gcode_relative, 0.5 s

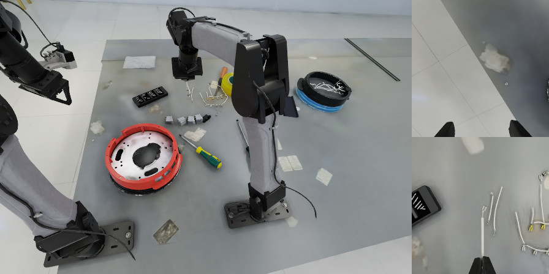R 494 -73 129, 45 -2 -89, -2 -100 2, 3. L 380 319 160, 13 -8 -99, -50 -86 0, 51. Camera -80 1 555, 55 -18 -81, -19 -98 9

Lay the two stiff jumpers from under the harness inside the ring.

T1 G91 G1 X-125.0 Y59.5 Z3.6 A-0.5 B2.2 C19.6 S0.4
T2 G91 G1 X0.0 Y0.0 Z0.0 A0.0 B0.0 C0.0 S51.7
